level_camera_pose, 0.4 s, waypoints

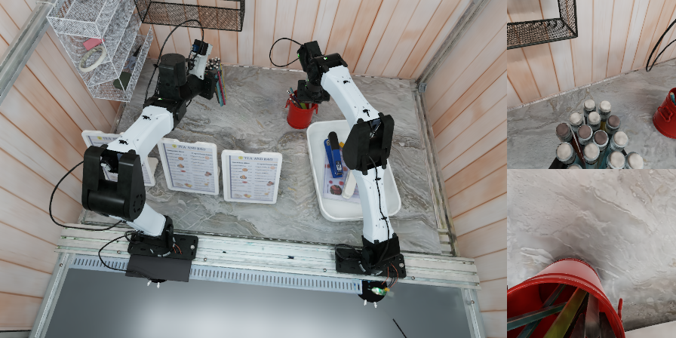R 212 811 686, 10 93 35, 99 -7 -9, 11. L -105 662 658, 48 33 82, 87 -1 -50, 31. Camera 921, 2 89 46, 100 -2 0
R553703422510593535599493491011 L474665414548533582587499450031

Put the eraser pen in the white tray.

R552698421510593536599493491000 L474665414548533581586499450000
